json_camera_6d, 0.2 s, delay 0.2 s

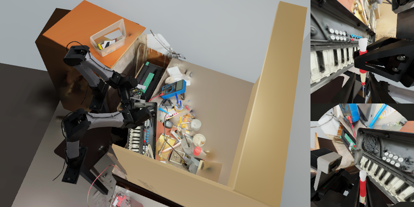R -100 59 1327, 7 -23 97, 22 95 21, 14. L -147 63 1329, 25 97 -3, -5 -2 -100, 31. Camera 1355, 0 -52 -86
{"right": {"position": [-0.100, 0.059, 1.327], "rotation": [0.972, -0.201, -0.121, 0.223, 0.953, 0.207], "gripper": 0.014}, "left": {"position": [-0.147, 0.063, 1.329], "rotation": [0.968, -0.247, -0.049, -0.055, -0.017, -0.998], "gripper": 0.031}}

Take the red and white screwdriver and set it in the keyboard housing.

{"right": {"position": [-0.097, 0.079, 1.319], "rotation": [0.940, -0.330, -0.086, 0.337, 0.938, 0.087], "gripper": 0.007}, "left": {"position": [-0.158, 0.017, 1.329], "rotation": [0.966, -0.252, -0.053, -0.061, -0.025, -0.998], "gripper": 0.032}}
